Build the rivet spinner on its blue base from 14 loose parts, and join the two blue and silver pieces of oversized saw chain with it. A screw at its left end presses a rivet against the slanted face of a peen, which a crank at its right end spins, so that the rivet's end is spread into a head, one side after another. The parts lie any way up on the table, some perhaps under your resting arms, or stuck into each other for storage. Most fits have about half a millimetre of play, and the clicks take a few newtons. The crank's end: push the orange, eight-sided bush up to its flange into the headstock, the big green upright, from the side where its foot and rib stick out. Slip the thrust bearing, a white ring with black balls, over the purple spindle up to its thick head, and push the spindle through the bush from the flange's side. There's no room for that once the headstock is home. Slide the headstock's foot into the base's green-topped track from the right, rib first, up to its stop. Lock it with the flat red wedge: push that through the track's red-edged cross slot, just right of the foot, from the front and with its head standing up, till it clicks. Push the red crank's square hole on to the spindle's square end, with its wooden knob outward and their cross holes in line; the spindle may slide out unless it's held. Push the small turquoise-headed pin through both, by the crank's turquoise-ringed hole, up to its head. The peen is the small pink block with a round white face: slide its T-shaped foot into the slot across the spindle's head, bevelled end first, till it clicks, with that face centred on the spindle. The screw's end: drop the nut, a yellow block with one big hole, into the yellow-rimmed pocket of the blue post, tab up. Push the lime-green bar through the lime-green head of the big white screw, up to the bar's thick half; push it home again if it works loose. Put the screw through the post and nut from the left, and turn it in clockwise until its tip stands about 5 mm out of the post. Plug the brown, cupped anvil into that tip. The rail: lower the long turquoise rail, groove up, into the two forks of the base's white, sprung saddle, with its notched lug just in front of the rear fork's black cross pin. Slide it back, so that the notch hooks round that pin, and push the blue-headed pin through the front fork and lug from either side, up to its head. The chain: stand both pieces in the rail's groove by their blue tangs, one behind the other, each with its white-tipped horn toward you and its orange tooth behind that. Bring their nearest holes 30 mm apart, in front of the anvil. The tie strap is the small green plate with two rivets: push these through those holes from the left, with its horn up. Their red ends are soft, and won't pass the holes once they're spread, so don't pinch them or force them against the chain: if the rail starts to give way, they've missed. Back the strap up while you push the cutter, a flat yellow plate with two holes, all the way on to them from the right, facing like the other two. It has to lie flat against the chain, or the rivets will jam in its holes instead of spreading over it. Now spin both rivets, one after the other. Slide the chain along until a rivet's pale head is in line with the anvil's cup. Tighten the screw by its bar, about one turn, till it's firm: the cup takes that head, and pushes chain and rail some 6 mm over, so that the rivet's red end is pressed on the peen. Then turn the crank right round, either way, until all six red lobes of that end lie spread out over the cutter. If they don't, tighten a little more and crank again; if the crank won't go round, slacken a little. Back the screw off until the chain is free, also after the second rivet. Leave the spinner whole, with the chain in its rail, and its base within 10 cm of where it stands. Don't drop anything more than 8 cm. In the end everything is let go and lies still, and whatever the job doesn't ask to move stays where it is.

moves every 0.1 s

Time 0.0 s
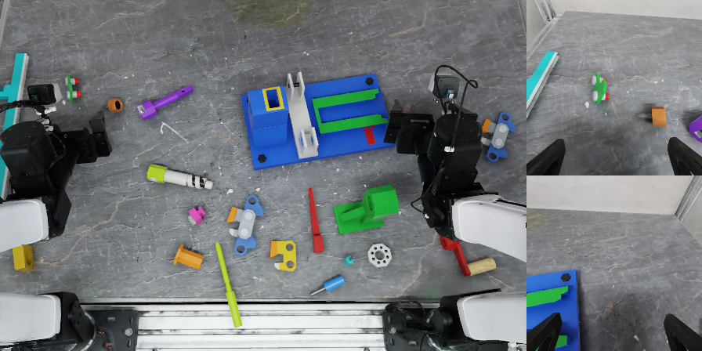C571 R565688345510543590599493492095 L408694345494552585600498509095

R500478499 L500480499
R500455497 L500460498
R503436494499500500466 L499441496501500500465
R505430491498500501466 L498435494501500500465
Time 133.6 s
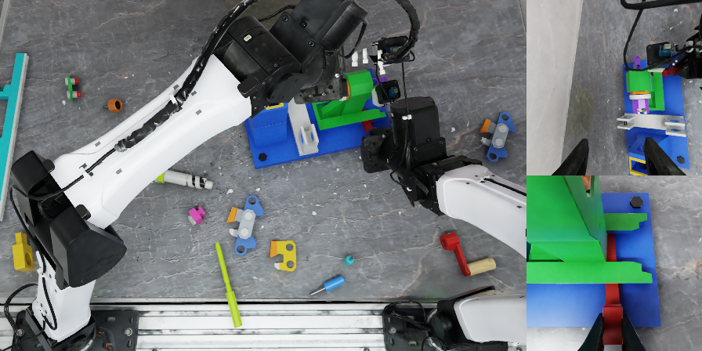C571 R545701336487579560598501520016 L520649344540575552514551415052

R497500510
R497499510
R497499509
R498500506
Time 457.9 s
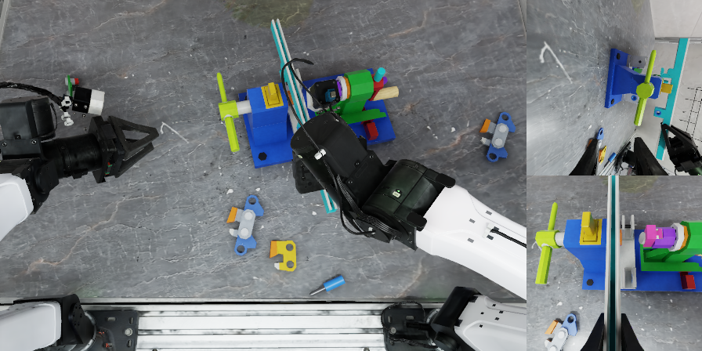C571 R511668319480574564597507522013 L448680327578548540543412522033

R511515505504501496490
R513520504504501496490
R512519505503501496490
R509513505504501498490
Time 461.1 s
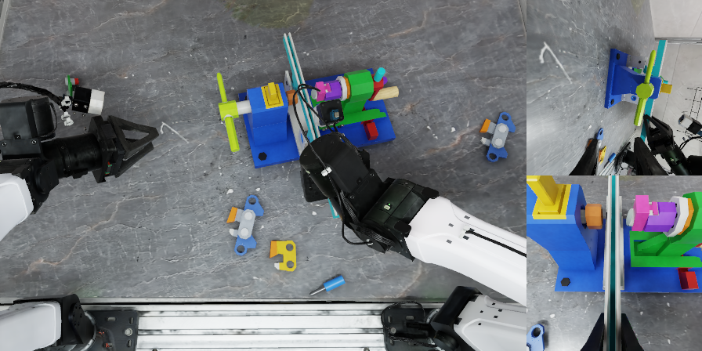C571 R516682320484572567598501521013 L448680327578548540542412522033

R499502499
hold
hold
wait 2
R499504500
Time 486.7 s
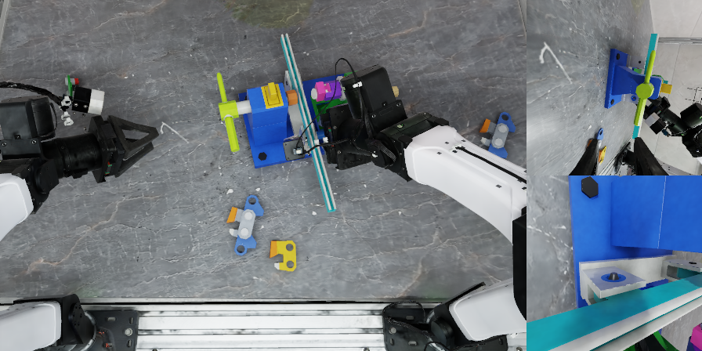C571 R522694334468586541481452585037 L448680327578548540542412522033

R506499502
R505499501
R504499501
R504499500
R508486493
R512473485
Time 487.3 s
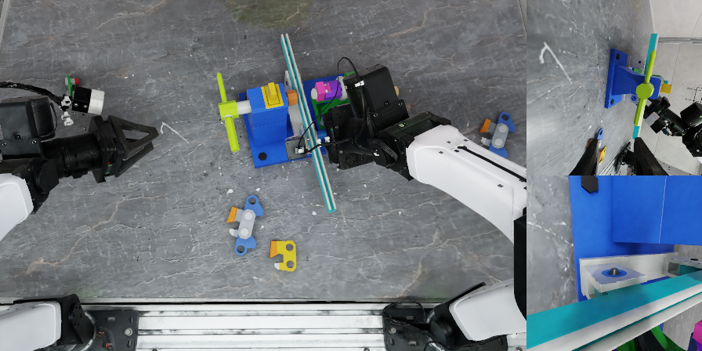C571 R523694334469586541481453586037 L448680327578548540542412522033

R508459481500505501533
R502450480499510503533
R493453479496517504518
R488461477493522504500
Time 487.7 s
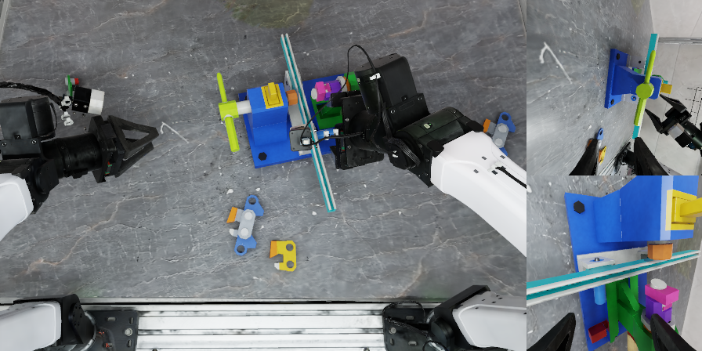C571 R522678330468584545491451586069 L448680327578548540542412522033

R488474475491526504500
R491483477491529504500
R495490480491531504500
R495492482492532504500
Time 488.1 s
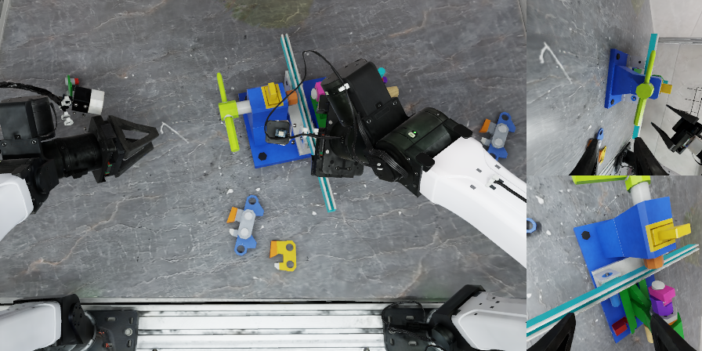C571 R515672323474586543513459590069 L448680327578548540542412522033

R494494485494532505500
R492498486494532505500
R491502486494532504500
R491504486494532504500
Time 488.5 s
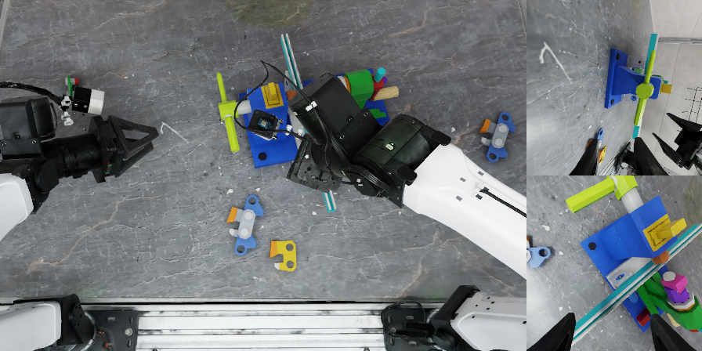C571 R510670318480588543539466586069 L448680327578548540542412522033

R491503486494533504500
R491502487495533504500
R491501487495533504500
R491502487496532504500
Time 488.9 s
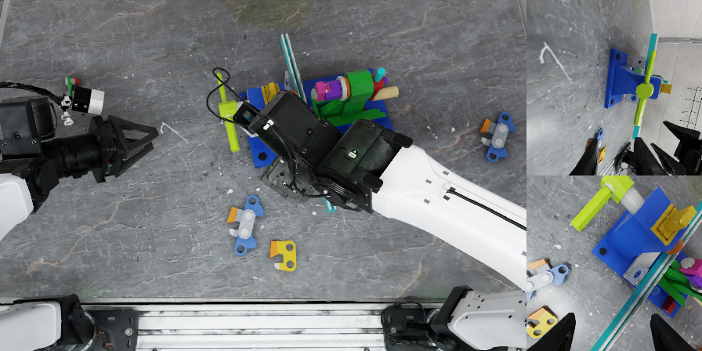C571 R503670313487590541563475574069 L448680327578548540542412522033

R492502486496532504500
R492502486496532504500
R491502486496531504500
R491502486496531503500
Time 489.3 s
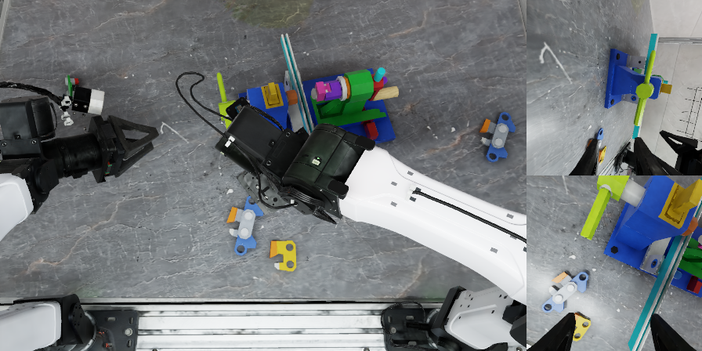C571 R497670308492592538582484555069 L448680327578548540542412522033

R492504486496531503500
R494505486496531502500
R496508487496531502500
R496509487496530502500
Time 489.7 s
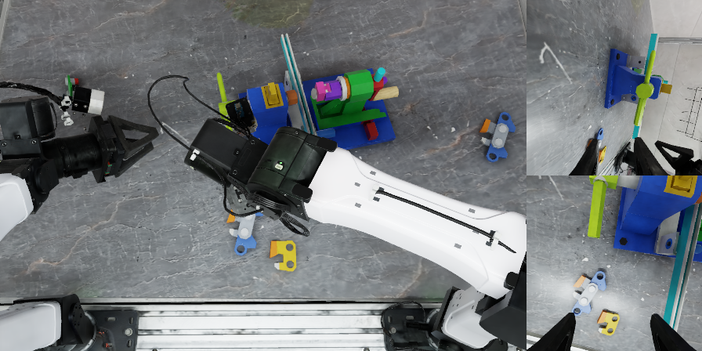C571 R492671304497594534595492531069 L448680327578548540542412522033

R493513486496530502500
R490517483496529502500
R488528482496526502500
R489536482496524502500
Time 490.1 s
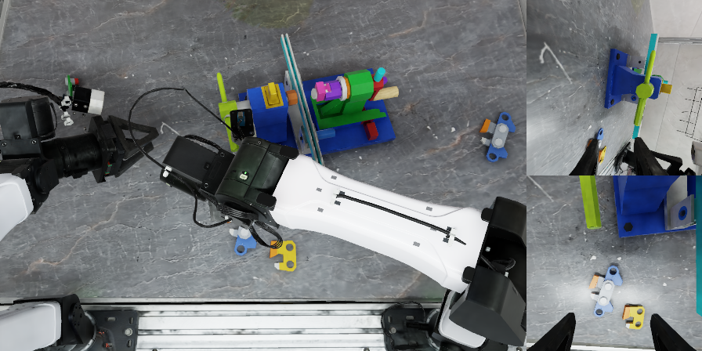C571 R487676300501596529600497506069 L448680327578548540542412522033

R490539484497521502500
R495531489499515501500
R497529491499512500500
R498526493500510500500
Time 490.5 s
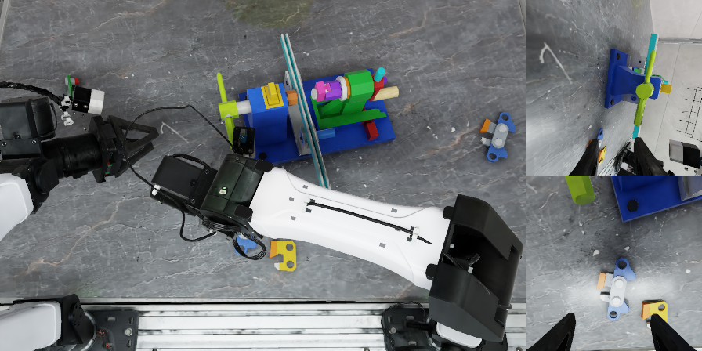C571 R483684298501597526600502491069 L448680327578548540542412522033

R499527493500509499500
R500527493499508498500
R501524493500506497500
R502520494500505497500
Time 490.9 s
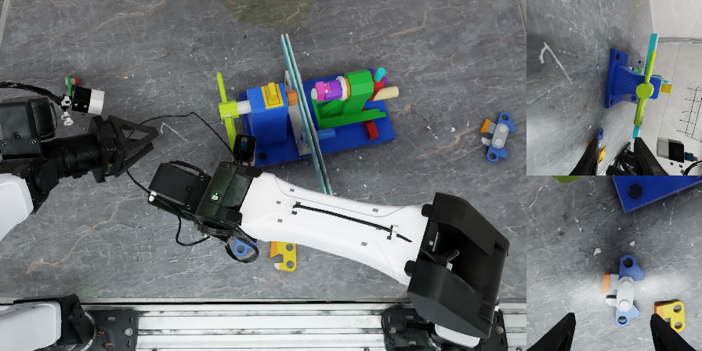C571 R481689297501597525598504483069 L448680327578548540542412522033

R504519494500504497500
R504518494500504496500
R505519494500503496500
R505519494500503496500
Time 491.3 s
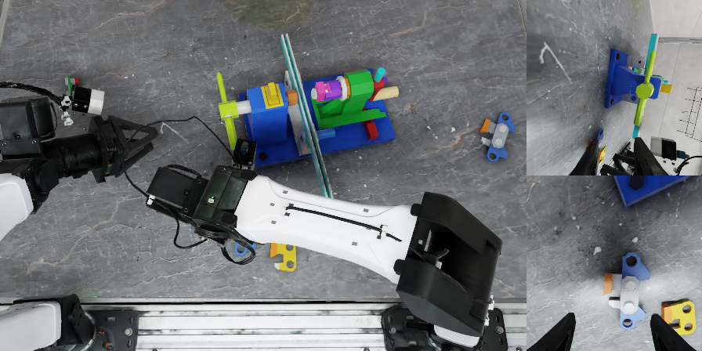C571 R480692296500597524598505479069 L448680327578548540542412522033

R506516494500502496500
R507513495501501495500
R507511495501500495500
R508511495501500495500
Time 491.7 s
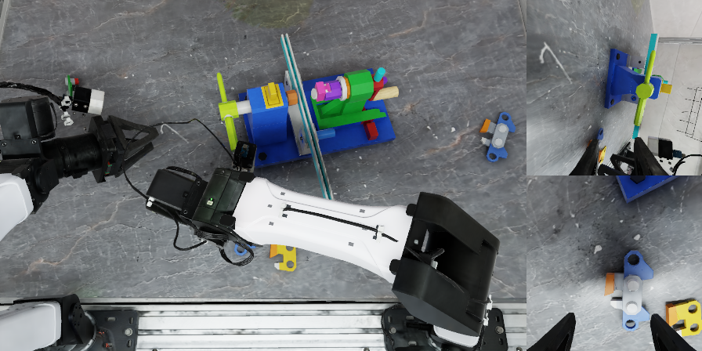C571 R480693296500597524597506477069 L448680327578548540542412522033

R509511496501500494500
R509511496501500494500
R508509497501500495500
R507505499501500496500
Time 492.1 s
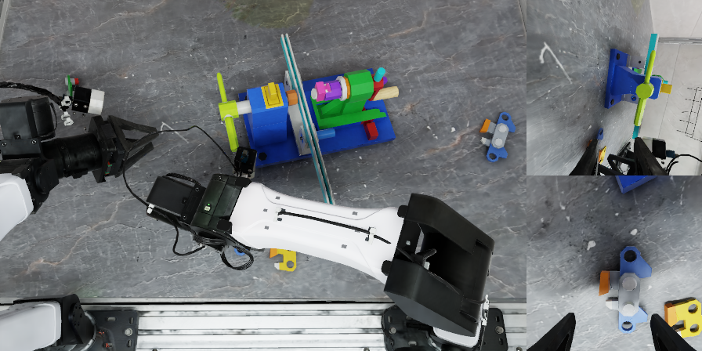C571 R481695294503597523597503478069 L448680327578548540542412522033

R505500502502500497500
R503499503
R503499502
hold
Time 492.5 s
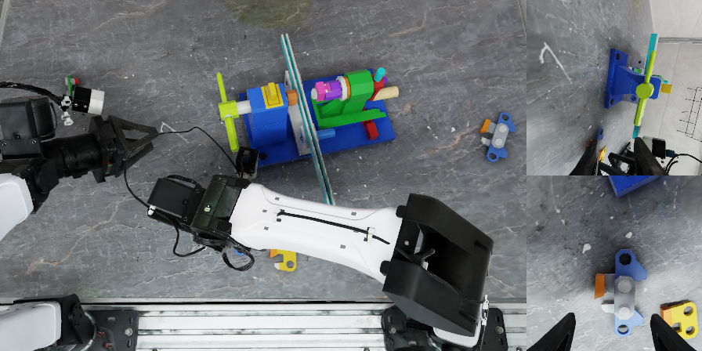C571 R482696295505597524597501478069 L448680327578548540542412522033

hold
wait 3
R500507503
R500513505
R501518507
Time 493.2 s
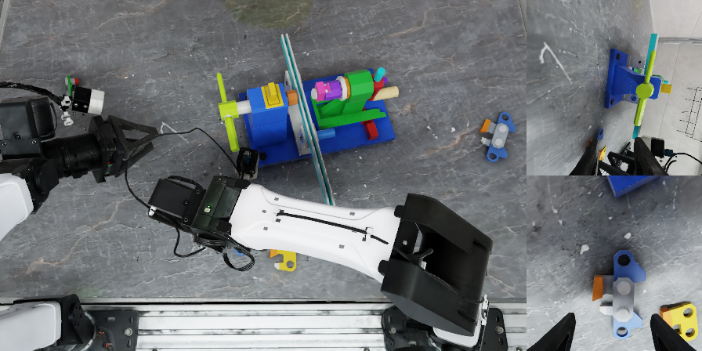C571 R482697295505597524597500478069 L448680327578548540542412522033

R501517507
R499514507
R498511508
R498510509
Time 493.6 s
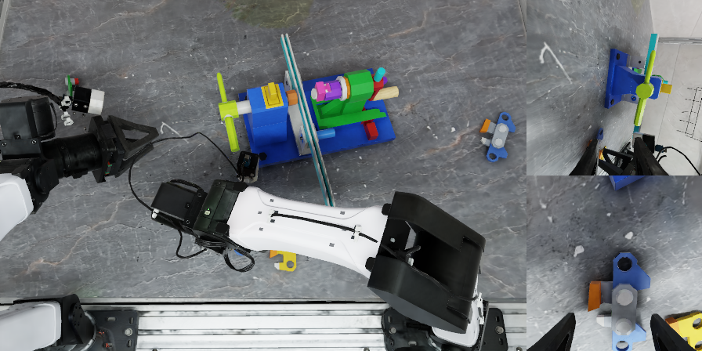C571 R482701295506597524597500478069 L448680327578548540542412522033

R500511508
R500511507
R500510507
R500509507
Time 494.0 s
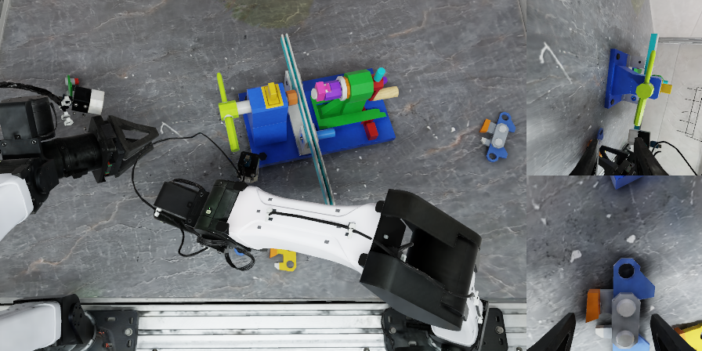C571 R482704296506597524597500478069 L448680327578548540542412522033

R500507506501500501486
R500505505501500501486
R500503505500500501491
R500503505
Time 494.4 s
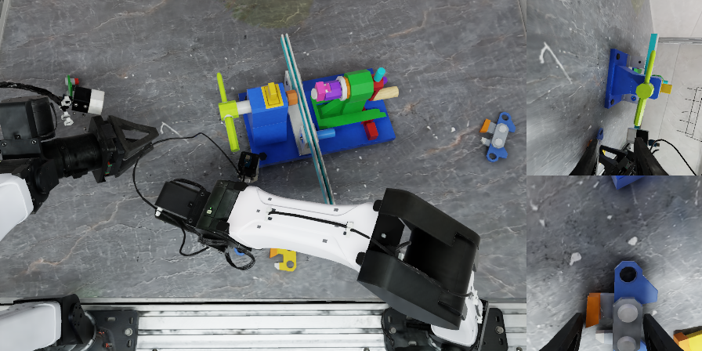C571 R482705296505597525597501478056 L448680327578548540542412522033

R500503504
R501503503
R501502502500500500490
R500501500500500500490
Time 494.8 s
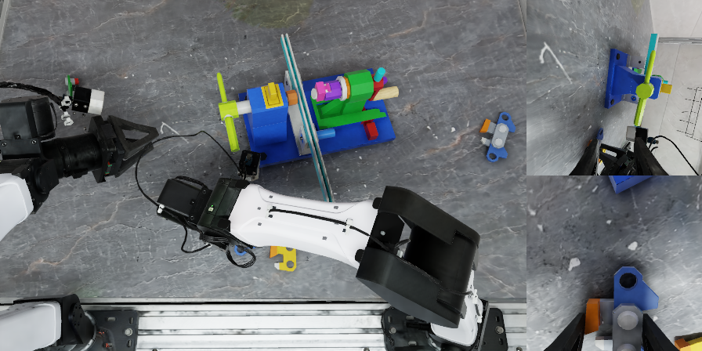C571 R483705297505597525597501477050 L448680327578548540542412522033

R499500500500500500495
hold
hold
hold
R499500500500500500460
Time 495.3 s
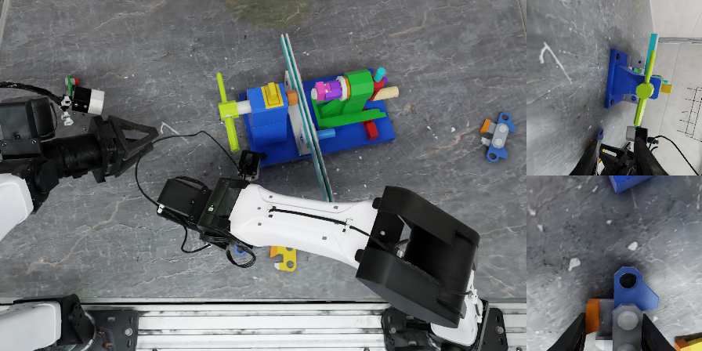C571 R483705297505597525597501477048 L448680327578548540542412522033

R499500500500500500460
R499500500500500500460
hold
hold
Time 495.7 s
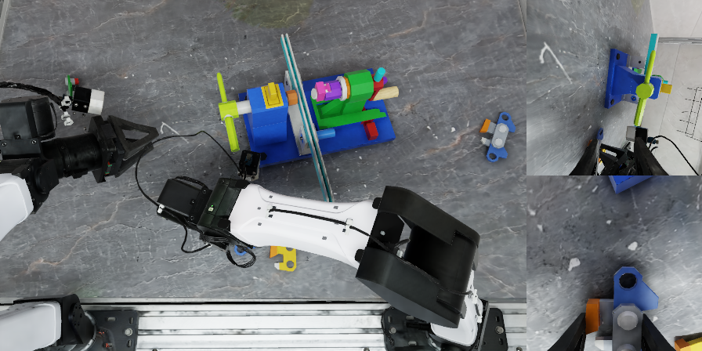C571 R483705297505597525597501477048 L448680327578548540542412522033

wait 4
R500485501 L512493498502498503500
R501470502 L525486496505496505500
R501469502 L525485496506495505500
R508464509501498507490 L526481498507492506500
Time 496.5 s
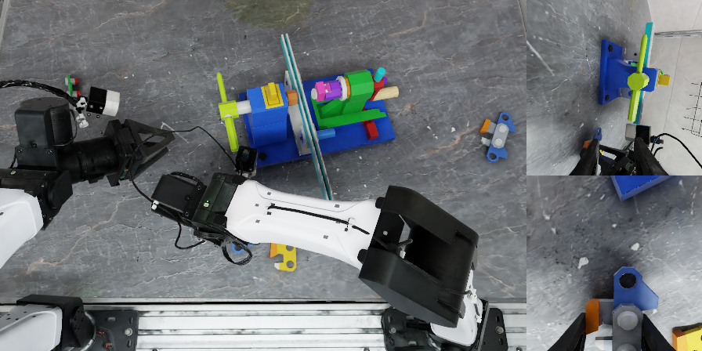C571 R482702298505597525597500478048 L456676325577549541546413518033

R517461514501497513490 L524482502507489507500
R523455521501495519490 L529482501508488508500
R519451526502494525490 L529480501509487508500
R506461518502493522490 L514486506506487505500
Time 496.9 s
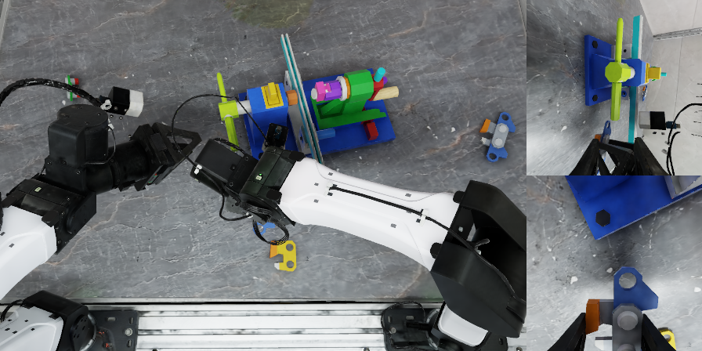C571 R492692305494597525597512477048 L467671321571552547552416514033

R503466516502491522490 L513484508507486505500
R504468517501490523490 L516479509509486506500
R503472511501491520490 L517476507509489504500
R505464517502492522490 L520471508510489504500
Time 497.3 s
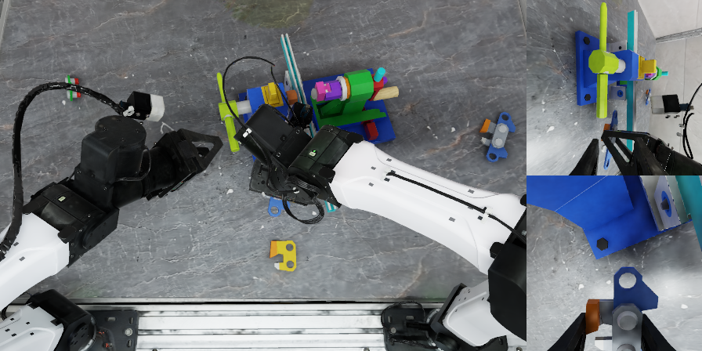C571 R497687311478595524594527480048 L475669320565554553557419513033

R504460518504491525490 L519471508510486505500
R501466512503491522490 L516476507509488504500
R504463514504491523490 L519478505508488505500
R503461516505490524490 L519480506508486507500
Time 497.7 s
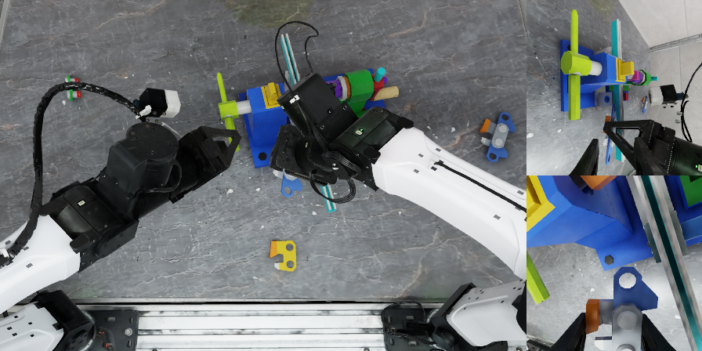C571 R502681318463590523589541482048 L483663319559553561561421510033

R500464511504490522490 L519481505508488506500
R503461514505490523490 L523479503509488506500
R503459514506489524490 L523483504510486507500
R502460512506489523490 L521484504509486507500
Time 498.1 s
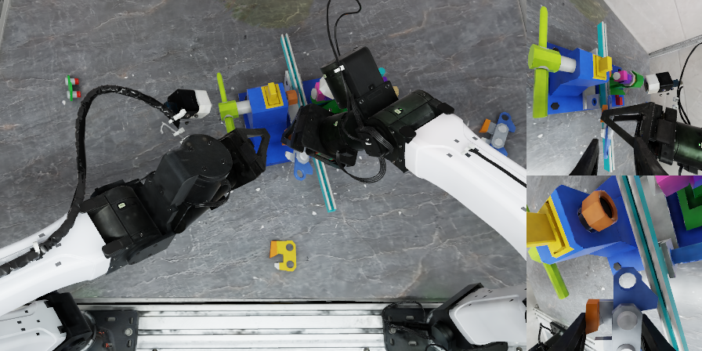C571 R507677324449583521582555484048 L494658318552552568566425507033

R503457514507490524490 L524491502510487507500
R501455512508489524490 L520496503510486507500
R499454511508489524490 L520500504510486507500
R495457508509491520490 L513497503508489504500
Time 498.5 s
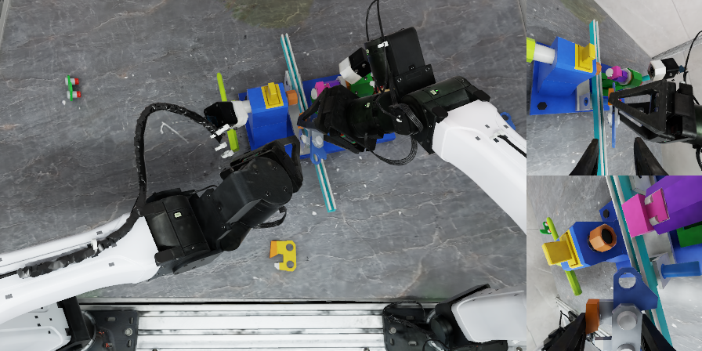C571 R512672329436574519573567485048 L503660316543551574572431506033

R490462504509491515490 L508494505508490502500
R488468500509492512490 L507492505508491500500
R488470499508493510490 L510494504507492500500
R490473500508495509490 L511496502506493500500
